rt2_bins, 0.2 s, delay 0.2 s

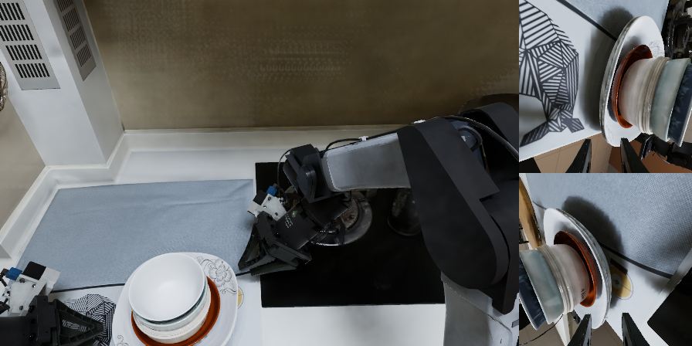R 281 6 58, -21 71 -67, 16 -65 -74, 28. L 172 239 60, 37 -65 -66, 23 -63 75, 28. Camera -64 -11 569, 75 0 -66, -2 -100 -2

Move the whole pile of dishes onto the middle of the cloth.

0 127 138 117 129 126 127 177 134 118 117 129 127 128 177
